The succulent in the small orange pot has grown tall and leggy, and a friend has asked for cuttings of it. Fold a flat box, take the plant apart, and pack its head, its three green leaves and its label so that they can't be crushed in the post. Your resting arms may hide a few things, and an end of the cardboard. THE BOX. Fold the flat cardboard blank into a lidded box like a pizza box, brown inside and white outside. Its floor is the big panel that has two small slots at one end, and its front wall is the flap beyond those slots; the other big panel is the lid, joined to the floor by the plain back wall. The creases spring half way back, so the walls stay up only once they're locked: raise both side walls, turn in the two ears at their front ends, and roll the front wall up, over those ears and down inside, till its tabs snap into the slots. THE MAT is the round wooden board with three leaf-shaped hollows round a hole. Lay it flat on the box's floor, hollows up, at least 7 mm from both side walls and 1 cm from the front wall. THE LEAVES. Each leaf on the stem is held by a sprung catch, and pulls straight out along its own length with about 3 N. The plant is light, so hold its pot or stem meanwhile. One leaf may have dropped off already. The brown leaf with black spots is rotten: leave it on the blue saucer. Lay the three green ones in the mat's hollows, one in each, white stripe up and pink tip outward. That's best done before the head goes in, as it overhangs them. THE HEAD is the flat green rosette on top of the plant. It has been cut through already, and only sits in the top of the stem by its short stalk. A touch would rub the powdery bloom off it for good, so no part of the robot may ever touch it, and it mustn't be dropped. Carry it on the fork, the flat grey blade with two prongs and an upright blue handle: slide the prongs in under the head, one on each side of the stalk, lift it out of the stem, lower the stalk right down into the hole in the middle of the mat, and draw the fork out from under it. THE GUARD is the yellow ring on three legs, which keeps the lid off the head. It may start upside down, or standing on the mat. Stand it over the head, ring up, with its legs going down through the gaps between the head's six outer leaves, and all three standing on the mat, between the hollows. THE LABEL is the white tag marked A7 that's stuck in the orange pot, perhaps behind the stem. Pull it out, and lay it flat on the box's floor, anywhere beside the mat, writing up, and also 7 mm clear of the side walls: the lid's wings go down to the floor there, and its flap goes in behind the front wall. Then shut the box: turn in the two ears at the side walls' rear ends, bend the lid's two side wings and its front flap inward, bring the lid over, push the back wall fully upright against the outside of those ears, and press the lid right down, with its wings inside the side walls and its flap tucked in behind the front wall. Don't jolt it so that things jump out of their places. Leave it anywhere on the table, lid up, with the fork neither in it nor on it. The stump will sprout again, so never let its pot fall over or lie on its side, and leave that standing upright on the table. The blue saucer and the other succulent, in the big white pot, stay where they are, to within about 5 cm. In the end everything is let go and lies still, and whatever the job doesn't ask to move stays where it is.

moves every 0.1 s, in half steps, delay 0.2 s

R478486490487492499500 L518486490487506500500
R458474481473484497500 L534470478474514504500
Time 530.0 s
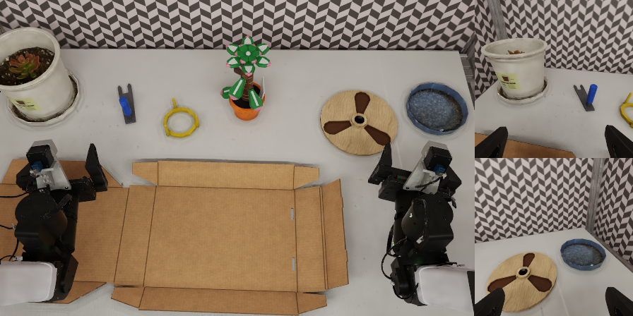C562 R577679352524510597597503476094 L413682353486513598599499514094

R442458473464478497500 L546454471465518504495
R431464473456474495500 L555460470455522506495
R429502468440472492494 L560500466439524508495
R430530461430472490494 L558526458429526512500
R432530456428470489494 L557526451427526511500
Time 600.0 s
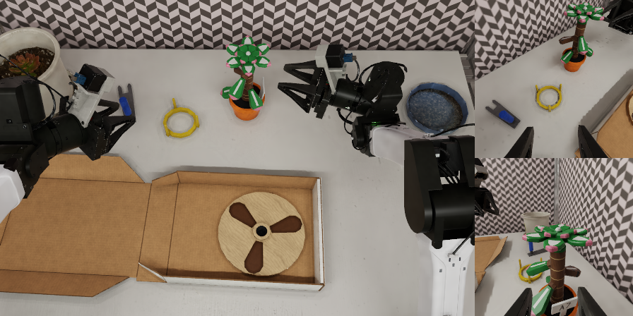C562 R516673390405494531531499595042 L443666364561548563572499431043

R507516514496510505500
R506518516496510505500
R506518516496510505500
R505520513497508503500
R504518511495506502500
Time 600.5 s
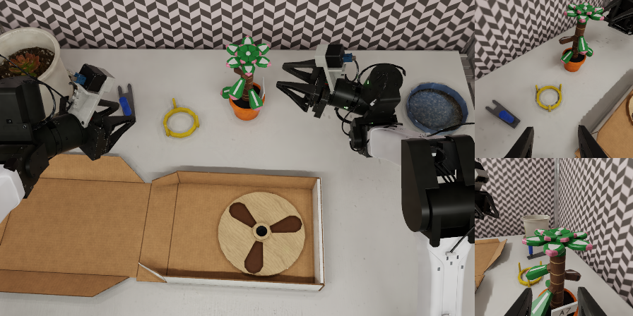C562 R515672391406492532532499595042 L443666364561548563572499431043

R502510505
hold
hold
hold
hold
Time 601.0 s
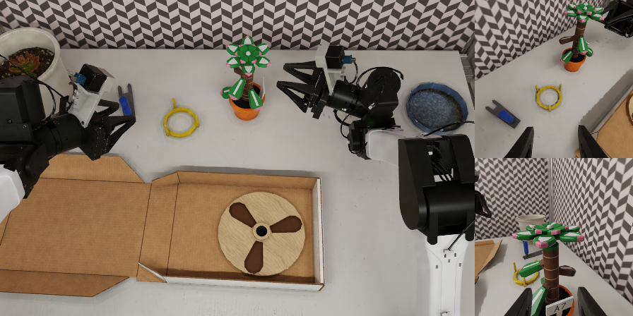C562 R516674393407491536536501593042 L443666364561548563572499431043

hold
R477500503503498508500
R455500506505498513500
R457500507505500513500
R457496507505500513500
R466484513507502514500
R469478519509504513500
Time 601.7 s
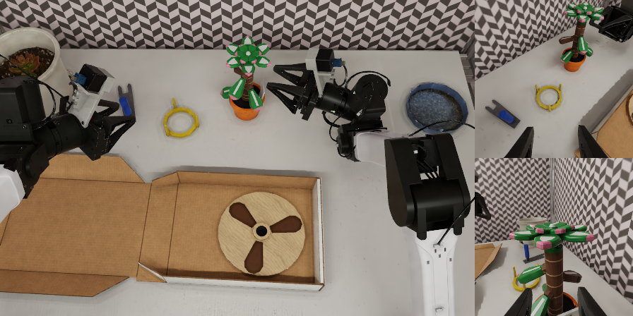C562 R510677393407487534534502594042 L443666364561548563572499431043

R470484517508504512500
R473490512504502511500
R482492510503502508500
R487494509501502507500
R489492510502502505500
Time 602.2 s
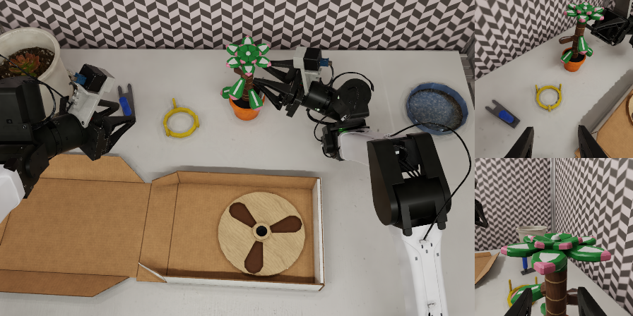C562 R504675395408480534534501594042 L443666364561548563572499431043

R484492510502502505500
R481494509501502507500
R481498509501502507500
R488500508
R493498506
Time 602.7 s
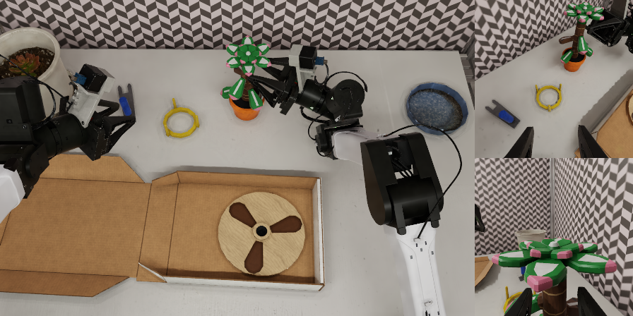C562 R501674396409476534535500594042 L443666364561548563572499431043

R500496504
R500494504
R498494504502500501470
R498494504502500501470
R498496504500500500484
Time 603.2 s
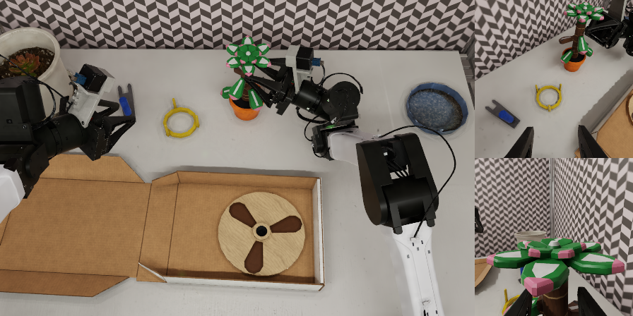C562 R500675397409475534535501594035 L443666364561548563572499431043

R499498502500500500489
R499498502500500500489
R499498502500500500489
hold
hold
hold
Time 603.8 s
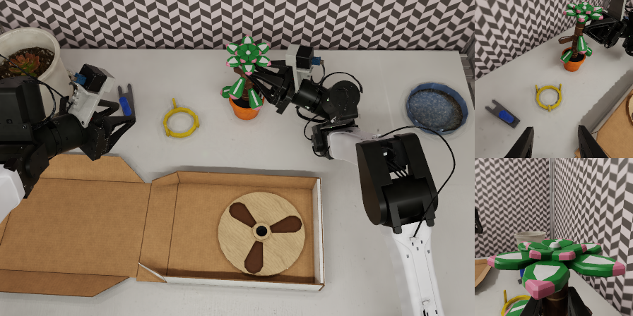C562 R500674397409475534535501594024 L443666364561548563572499431043

hold
R500492500 L529498504501496498500
R500484500 L559496509503492497500
R500478500 L583492516507488494500
R500478500 L556488517509486495500
R501472498 L547480528511482494500
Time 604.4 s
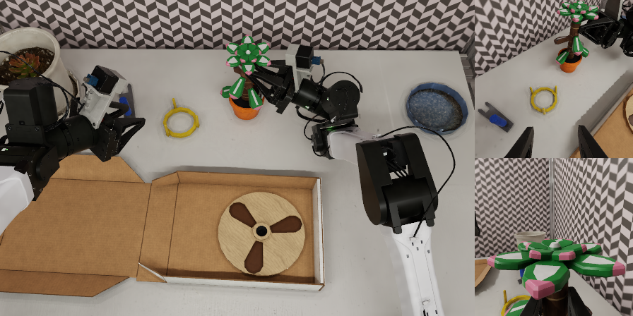C562 R500674397409475534535501594024 L450667363561549562572499430043

R499464497 L549480531512478492500
R500458496 L567480532512478492500
R500458496 L554488527508484493500
R499450493 L549492531508480493500
R498444490 L548486535510478492500
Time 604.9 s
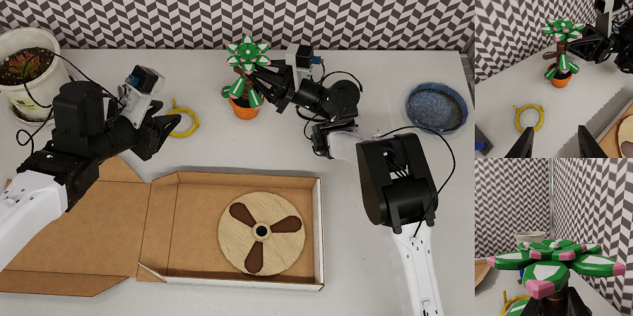C562 R500674398410475535535502594024 L465666364559545567575500434043

R497440488 L559478535512478492500
R498438486506500501490 L558472531513484491500
R499434484508500501490 L537470543513484491500
R499430484510500502490 L523472550512484492500
R499428484512500503490 L520478549512488492500
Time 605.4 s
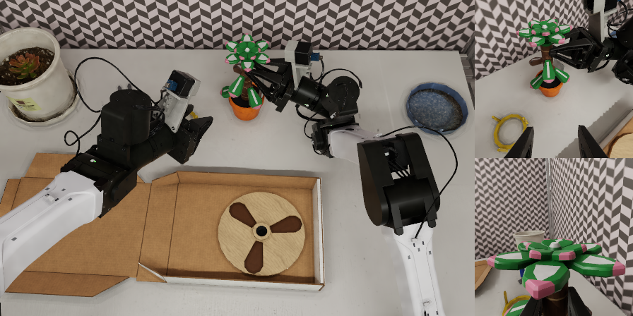C562 R499674398409477536536505593024 L478668365555544570579500438043

R499426484513500501490 L519480541510490493500
R500424485514500502490 L520480533510494493500
R501424483514500502490 L519476531510494493500
R501422483516500503490 L517476530510494493500
R501420483518500504490 L517478530510496493500
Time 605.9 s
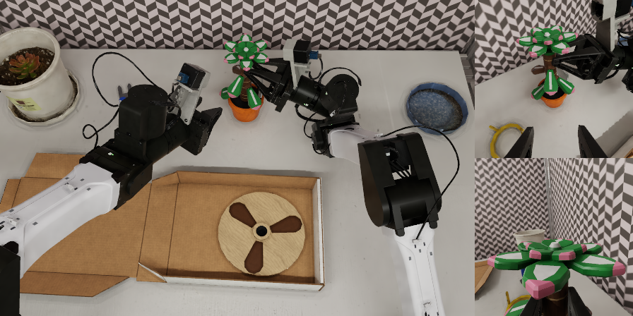C562 R499674398409479536535508593024 L481669370552543574582500442043

R501418483518500504490 L517480530510496493500
R501418483518500504490 L514480526509496495500
R501418483518500504490 L510478522509496495500
R502418481520500505490 L507476519509496495500
R504418482520500505490 L505476518509496495500
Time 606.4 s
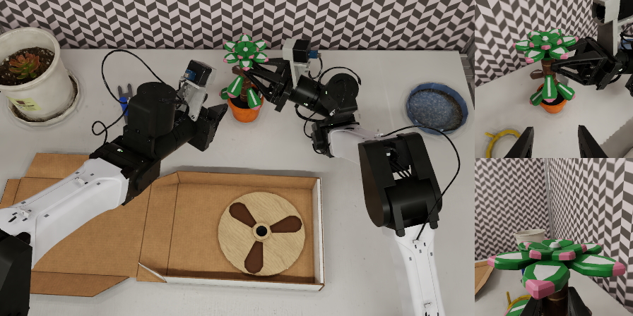C562 R499674398409479536535509593024 L483670373551542575582500443043

R504418482520500505490 L505476518507498494500
R503420484520500505490 L505476518507498494500
R503434488518500504490 L504480515507498494500
R501458492514500504490 L500488509504498495500
R500488496 L498496504
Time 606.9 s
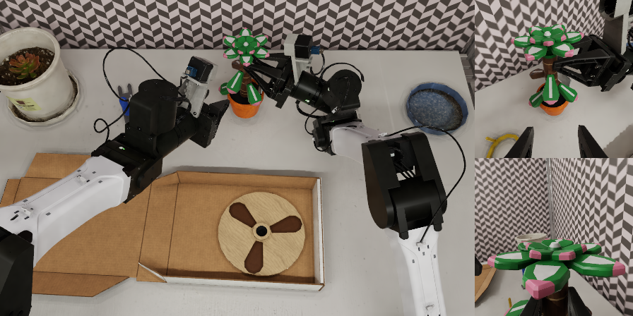C562 R499667397409477535535505594024 L484668374551540576583501444043

R499510502
R498516504
R500516504
R500516504
R500516504
R500516504
R500516504
R500516504
R500514504
R500514504
R501514503
R501510503
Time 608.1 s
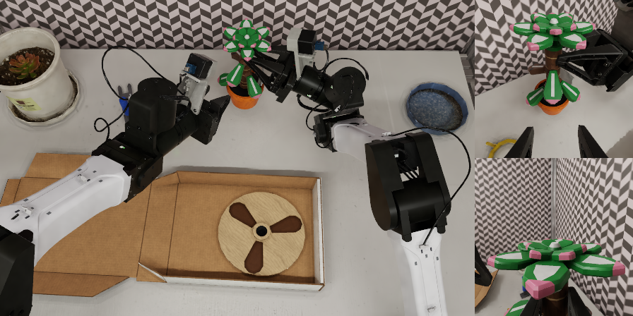C562 R499662395410473534535500594024 L484666375552538577583500444043

R501504503
hold
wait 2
L510520522
L521538545
L522532543
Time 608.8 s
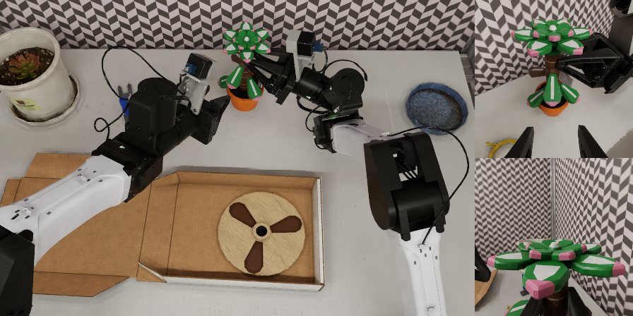C562 R499663396410474534535501594024 L484667375552538577583500444043

L524520544
L526496545507502499500
L531480552510502498500
L530484549508502497500
L520490529
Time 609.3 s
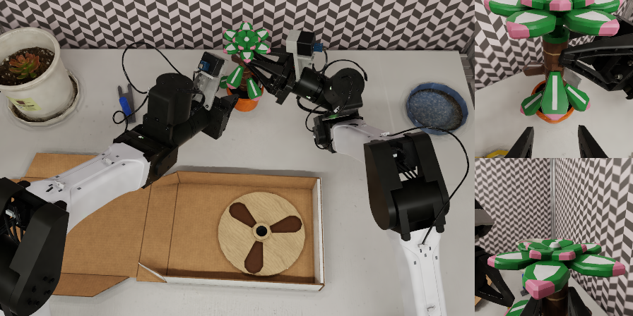C562 R499664396410474534535501594024 L489675383551541576583500444043

L509492513
L503494503
L503492503
L503492503502500501475
L503492503502500501475
